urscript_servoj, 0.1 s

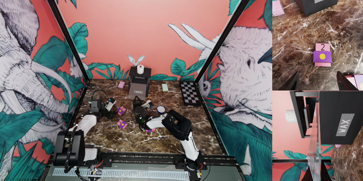R joints 55 124 64 58 47 92, 408 55 150, 99 12 -1, -1 -1 -100, 8. L joints 2 77 36 -9 28 28, 329 230 85, 58 -46 -67, -61 -79 2, 69. Camera -115 53 863, 64 1 -77, 2 -100 1
servoj([0.9626, 2.1571, 1.1255, 1.0121, 0.8193, 1.6027]) # right
rq_move(233) # right
servoj([0.0282, 1.3364, 0.6276, -0.1486, 0.4957, 0.4884]) # left
rq_move(71) # left

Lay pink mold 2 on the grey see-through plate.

rq_move(255) # right
servoj([0.0396, 1.3485, 0.5211, -0.0624, 0.5616, 0.5368]) # left
rq_move(68) # left
